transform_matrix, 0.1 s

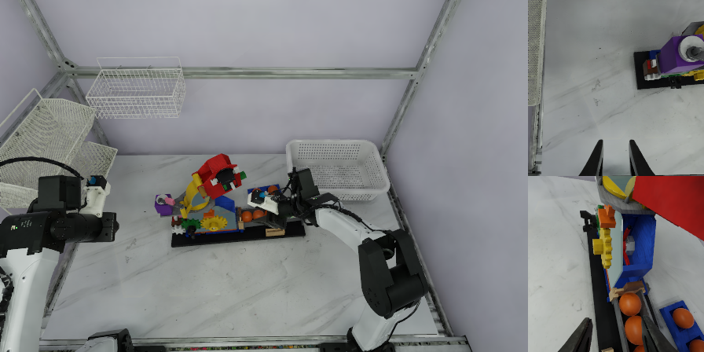R 359 -38 152, 20 81 -56, 97 -10 20, 44. L 249 324 267, 52 -1 -85, 0 -100 1, 22. Camera -120 -41 891, 65 -2 -76, -2 -100 1
right matrix: -0.109 0.974 0.200 0.359 0.583 -0.100 0.806 -0.038 0.805 0.205 -0.557 0.152; gripper: 0.044
left matrix: 0.854 -0.002 0.520 0.249 0.001 -1.000 -0.005 0.324 0.520 0.005 -0.854 0.267; gripper: 0.022

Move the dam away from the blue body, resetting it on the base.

right matrix: -0.071 0.996 -0.050 0.352 0.411 0.075 0.909 -0.049 0.909 0.044 -0.414 0.145
left gripper: 0.021
